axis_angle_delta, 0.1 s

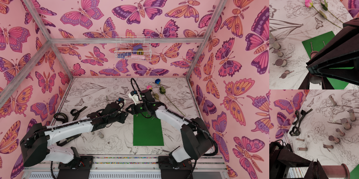R 281 -7 168, 17 82 -54, 53 -54 -66, 6. L 260 0 152, 53 -54 -65, -47 -83 31, 19. Camera -126 -62 882, 63 1 -78, 0 -100 -1

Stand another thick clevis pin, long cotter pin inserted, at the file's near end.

right position: 0.3 0.0 0.2; rotation: -0.02 -0.91 -0.42 1.2; gripper: 0.0
left position: 0.1 0.1 0.1; rotation: -0.05 -0.34 0.94 0.4; gripper: 0.0
